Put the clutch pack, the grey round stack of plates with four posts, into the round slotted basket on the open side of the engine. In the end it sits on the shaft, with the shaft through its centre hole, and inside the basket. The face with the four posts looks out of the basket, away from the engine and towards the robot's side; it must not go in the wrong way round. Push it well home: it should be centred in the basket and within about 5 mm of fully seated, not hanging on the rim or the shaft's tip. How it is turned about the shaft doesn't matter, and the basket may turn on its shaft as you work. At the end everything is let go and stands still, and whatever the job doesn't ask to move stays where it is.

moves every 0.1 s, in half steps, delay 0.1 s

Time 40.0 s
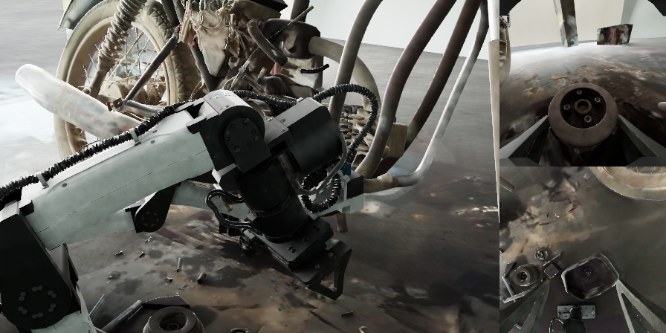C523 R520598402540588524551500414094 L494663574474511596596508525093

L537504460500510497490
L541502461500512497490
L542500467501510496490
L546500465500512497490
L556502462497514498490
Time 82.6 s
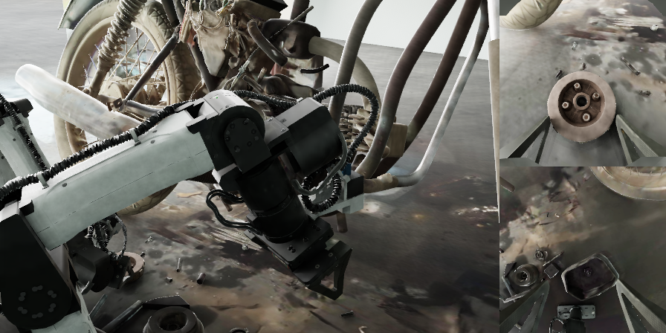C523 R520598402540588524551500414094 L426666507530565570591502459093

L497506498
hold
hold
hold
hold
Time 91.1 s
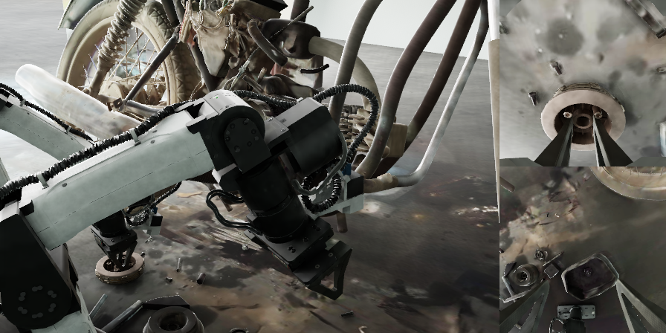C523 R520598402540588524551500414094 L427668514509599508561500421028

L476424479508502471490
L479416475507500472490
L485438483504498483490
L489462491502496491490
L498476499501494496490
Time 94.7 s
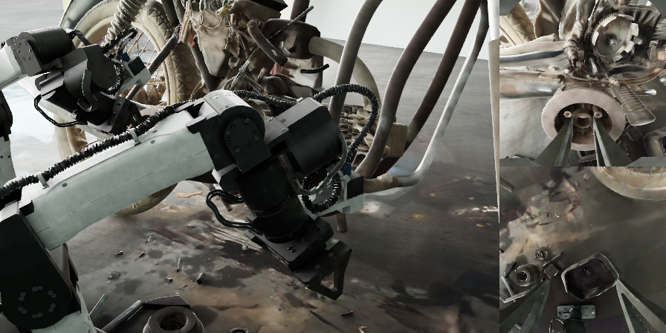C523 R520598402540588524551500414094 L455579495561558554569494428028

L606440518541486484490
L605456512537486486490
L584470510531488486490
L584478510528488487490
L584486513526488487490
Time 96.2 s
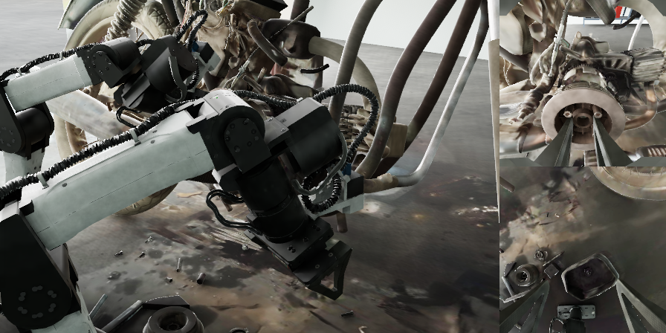C523 R520598402540588524551500414094 L487575498563540566572500431028

L533524519508494499490
L530520516508494499490
L529522515508496499490
L527522514508496499490
L526520513506496499490
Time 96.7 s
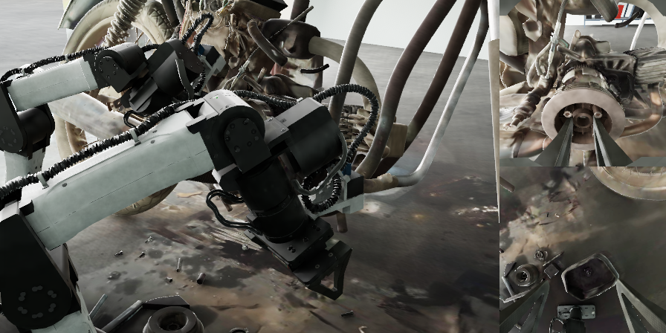C523 R520598402540588524551500414094 L489577500563540567573502431028

L521512512505496497490
L518506512505496497490
L517506511505496497490
L517508511505494497490
L517508511505494497490
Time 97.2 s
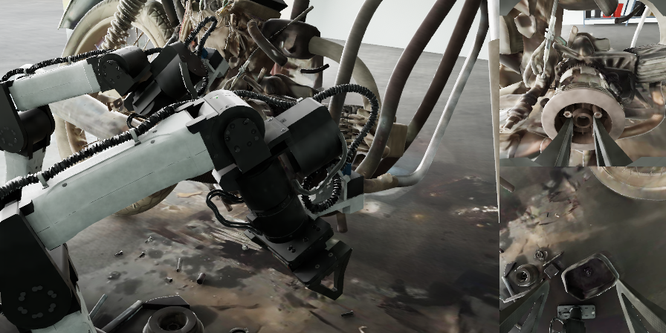C523 R520598402540588524551500414094 L490577500563540567573502431028

L515506510505494497490
L512506507506496499490
L506502505506496499490
L502498504504496498490
L498494506
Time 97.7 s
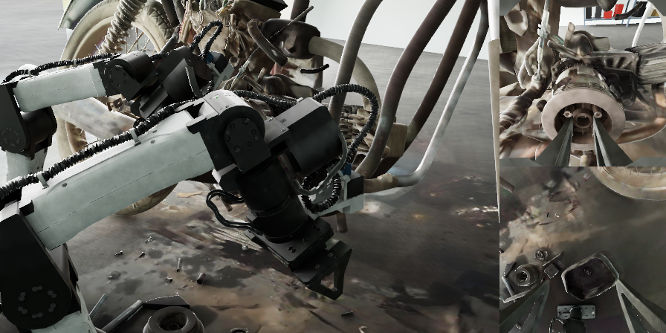C523 R520598402540588524551500414094 L492579501562538568573502432028

L498496503
L498498503
hold
hold
hold
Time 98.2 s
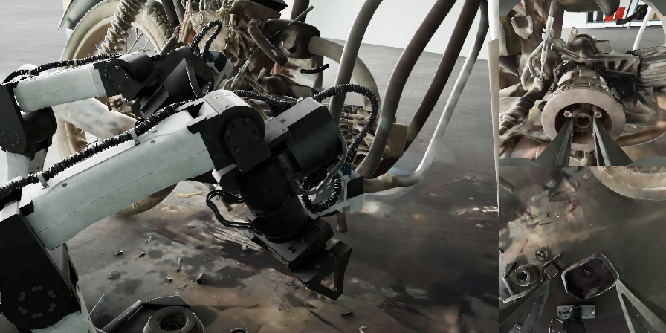C523 R520598402540588524551500414094 L492578501562537569574502433028

L502508504
L504514511
L509518515
L506510515
L504496511497504495490
L505488507495504493490
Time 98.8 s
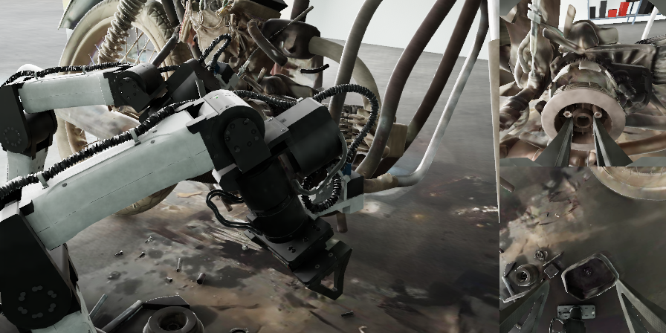C523 R520598402540588524551500414094 L494585504559538572575507435028

L505482507495506491490
L506480505493506492490
L505484504493506492490
L504482501492508494490
L504482495492508494490
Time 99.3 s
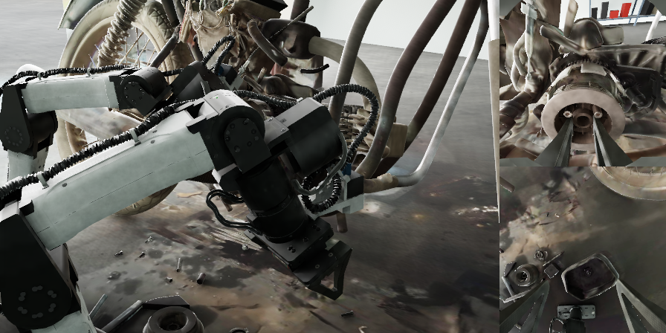C523 R520598402540588524551500414094 L495585507558537572576506436028

L502484494492508494490
L502484494492508494490
L501484496492508494490
L502484494492508494490
L502484494492508494490
L502484494492508494490
L501484496492508494490
L506478499496508489490
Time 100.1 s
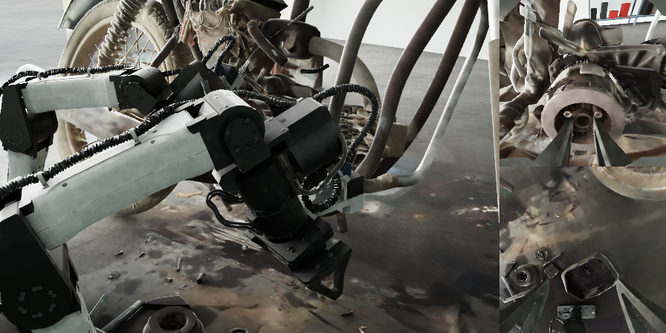C523 R520598402540588524551500414094 L495585506559537572575507435028

L509472502500506487490
L509462505505504484490
L511450506507502482490
L509454505505500481490
L508460503501500483490
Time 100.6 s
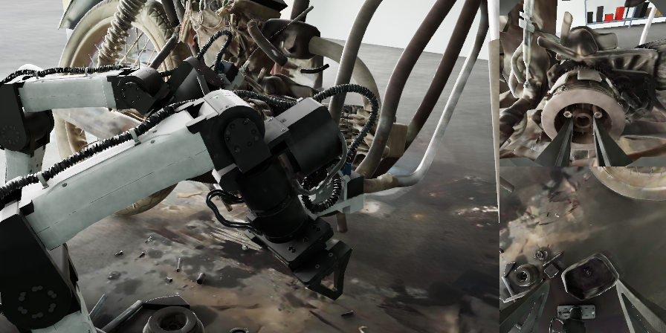C523 R520598402540588524551500414094 L497582507562533571574507433028

L502468501500500487490
L502468501498500486490
L503470502500500484490
L506472505500500484490
L508474509501500483490
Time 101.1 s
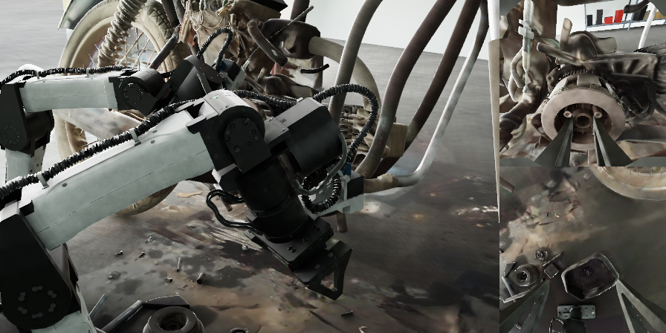C523 R520598402540588524551500414094 L498583508562532572574508433028

L507474508501500483490
L506478505502500481490
L503480502505502481490
L502484501505502481490
L502486501507502482490
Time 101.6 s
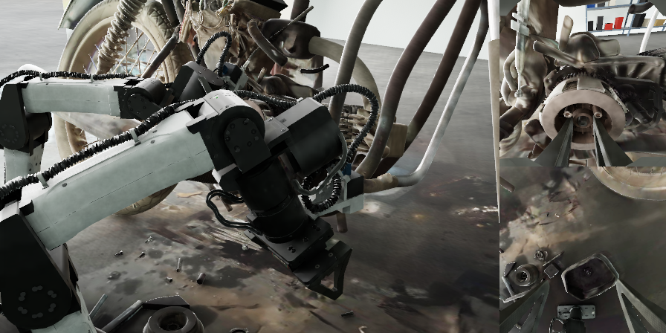C523 R520598402540588524551500414094 L500584510564526572574505433028

L503492502506502487490
L505496507504500488490
L505502507503500492490
L508510509
L508510509
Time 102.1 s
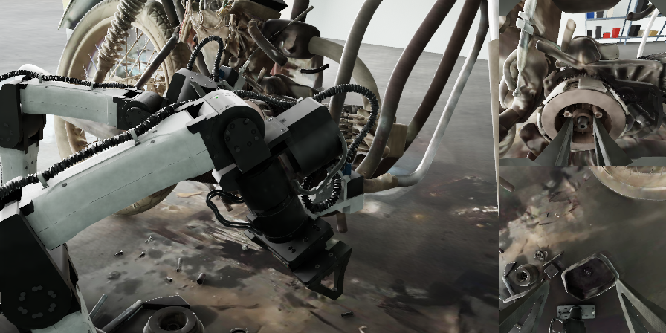C523 R520598402540588524551500414094 L500584511565521573574503433028

L510516510
L511522512497500500490
L514526514
L514528514
L518532517
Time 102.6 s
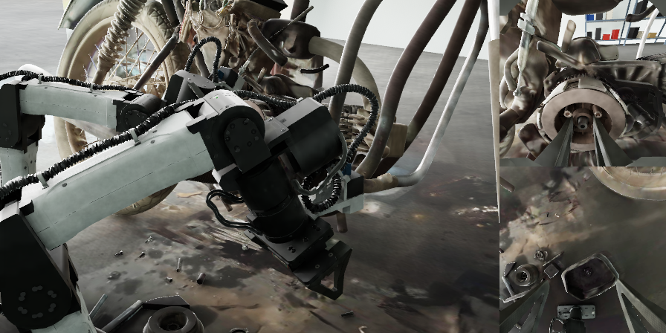C523 R520598402540588524551500414094 L500584511566519573574503433028

L518536519
L519538521
L519538521
L519538521495500503490
L521538519495500503490
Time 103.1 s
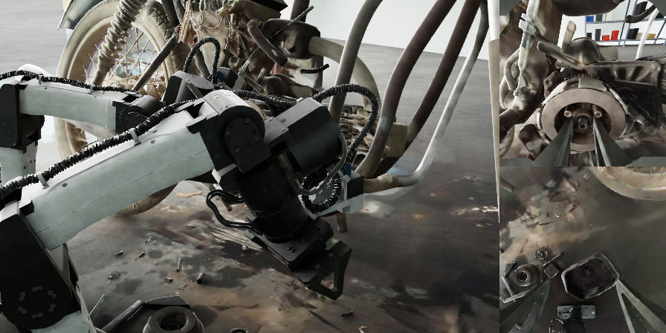C523 R520598402540588524551500414094 L500584511566518573574503433028

L521538519495500503490
L521538519495500503490
L519538521495500503490
L519538521495500503490
L519538521495500503490
L519538521495500503516
L519538521495500503516
L519538521495500503514
L524540514495502503500
L527540514495504503500
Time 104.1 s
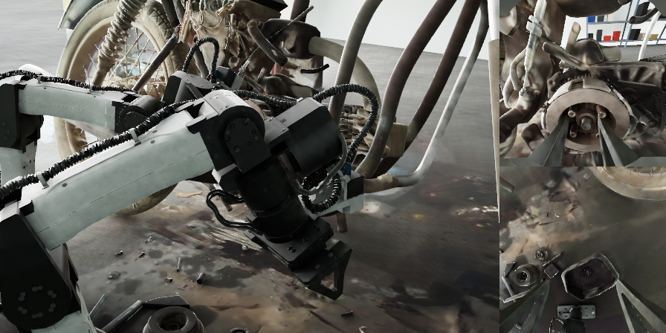C523 R520598402540588524551500414094 L499584512565518574575503434042

L527540514495504503500
L516530505495504503505
L507520495496506502505
L497510482496506502500
L487500472496506502500
L471486456492506507506
L456472447487504510506
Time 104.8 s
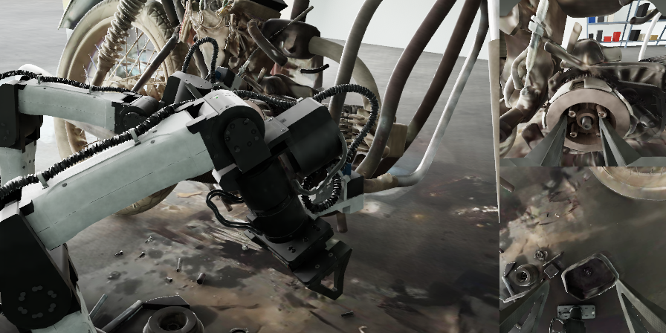C523 R520598402540588524551500414094 L499583511565518574575502434048

L445460438483504518517
L437470437480502528515
L451514459488502534508
L472560475498500542500
L495604483505500548500
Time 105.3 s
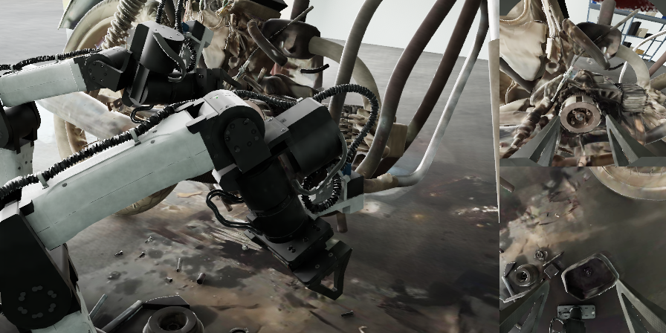C523 R520598402540588524551500414094 L489563503568520571573486434065

L505598484506502543500
L508582481507504536500
L509574482505504532500
L507564482505504529500
L502550488506504525500
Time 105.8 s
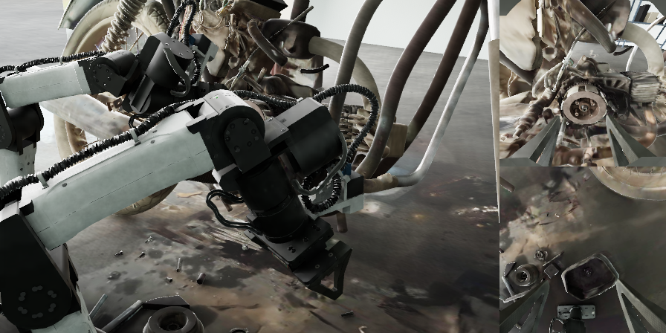C523 R520598402540588524551500414094 L490572501565527571575495434065

L494530495503504518500
L490514500501502511500
L493508499501502508500
L496504499
hold
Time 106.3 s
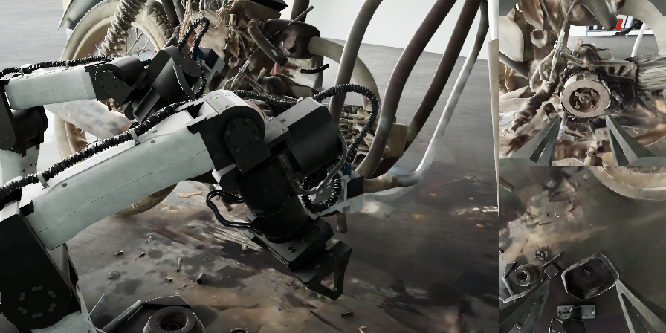C523 R520598402540588524551500414094 L489576501563531572575503433065

L501496498
L501494498
L500494500
L500494500
L500494500
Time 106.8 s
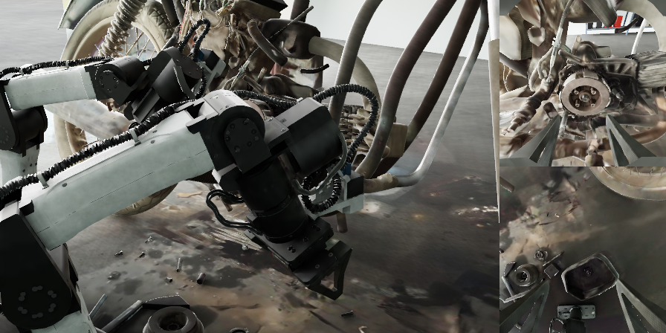C523 R520598402540588524551500414094 L489576501563532571574503433065

L500494500
L500494500
L500494500
L500496500
L500496500
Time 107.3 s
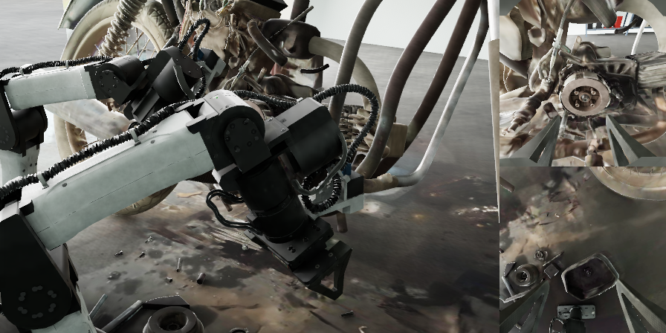C523 R520598402540588524551500414094 L489576501563531571574503433065

hold
hold
hold
hold
hold
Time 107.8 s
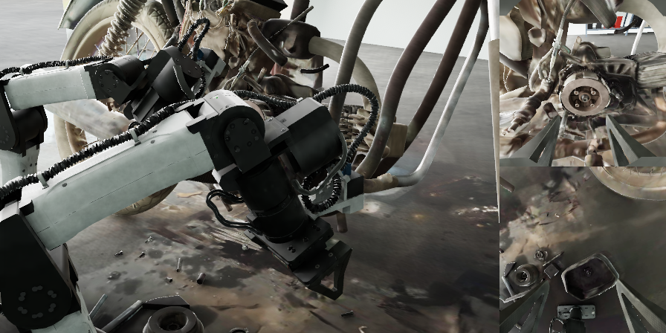C523 R520598402540588524551500414094 L489576501563531571574503433065

done
